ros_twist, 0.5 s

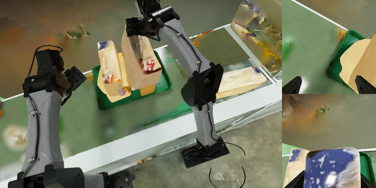R 566 -106 275, 71 24 -66, 0 -94 -34, 82. L 403 234 242, 53 14 -84, 46 -87 14, 92. Camera 3 2 770, 44 -5 -90, -30 -95 -9

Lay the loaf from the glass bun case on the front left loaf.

right_twist: {linear: {x: 0.025, y: 0.005, z: -0.044}, angular: {x: -0.02, y: 0.05, z: -0.01}}
right_gripper: {position: 0.042}
left_twist: {linear: {x: 0.000, y: 0.000, z: 0.000}, angular: {x: 0.00, y: 0.00, z: 0.00}}
left_gripper: {position: 0.092}
